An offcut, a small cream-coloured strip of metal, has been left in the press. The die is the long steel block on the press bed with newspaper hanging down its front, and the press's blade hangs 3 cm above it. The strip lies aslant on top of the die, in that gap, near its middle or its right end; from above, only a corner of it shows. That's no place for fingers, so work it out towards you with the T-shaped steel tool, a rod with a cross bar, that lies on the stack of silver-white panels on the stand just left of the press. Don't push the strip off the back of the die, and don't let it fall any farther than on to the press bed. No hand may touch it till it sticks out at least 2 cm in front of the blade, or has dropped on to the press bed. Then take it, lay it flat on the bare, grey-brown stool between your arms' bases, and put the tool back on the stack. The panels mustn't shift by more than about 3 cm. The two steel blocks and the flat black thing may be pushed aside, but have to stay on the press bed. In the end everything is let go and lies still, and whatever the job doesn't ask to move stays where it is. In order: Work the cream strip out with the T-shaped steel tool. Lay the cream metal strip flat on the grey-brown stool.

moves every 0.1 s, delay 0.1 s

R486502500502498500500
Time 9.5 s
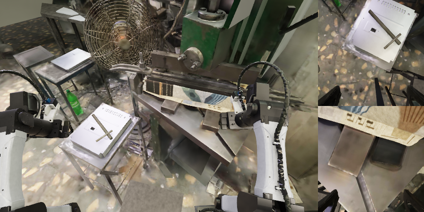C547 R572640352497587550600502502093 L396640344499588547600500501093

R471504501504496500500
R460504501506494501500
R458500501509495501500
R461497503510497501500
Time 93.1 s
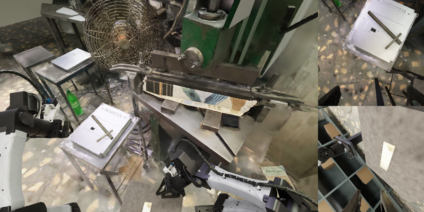C547 R496693296426561471567572481029 L396640344499588547600500501093

R498497502
R498498501
hold
hold
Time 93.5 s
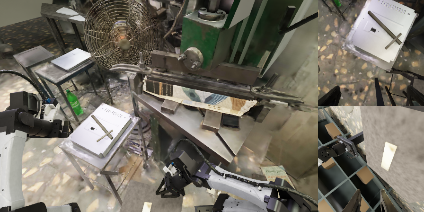C547 R496692297425560472566573482029 L396640344499588547600500501093

hold
hold
hold
hold
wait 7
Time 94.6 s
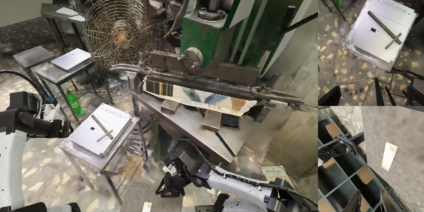C547 R495692297425560472566573481029 L396640344499588547600500501093

done
